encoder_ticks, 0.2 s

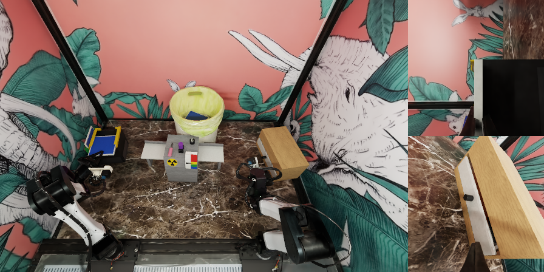R joints 9 76 15 33 35 -28, 323 -356 94, 79 -47 -38, -13 -74 66, 0. L joints 41 112 36 76 64 92, 388 438 140, 91 -41 0, 0 1 -100, 7. Camera -122 -35 904, 63 -3 -77, -1 -100 3
2148,2914,2216,2421,2448,1733,0,2519,3324,2454,2907,2782,3092,7

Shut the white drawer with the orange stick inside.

2148,2914,2216,2421,2448,1733,0,2512,3335,2467,2909,2772,3090,0
